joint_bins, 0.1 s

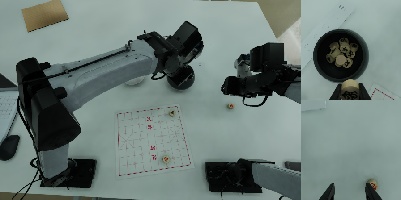R joints -1 82 52 -38 2 6, 316 -322 92, 37 -4 -93, -14 -99 -1, 45. L joints -49 126 112 -45 0 1, 356 -112 131, 33 -39 -86, -78 -63 -1, 25. Camera 58 -3 561, 40 1 -92, 2 -100 -1

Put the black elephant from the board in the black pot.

120 128 125 130 126 123 122 128 135 139 126 127 127 37
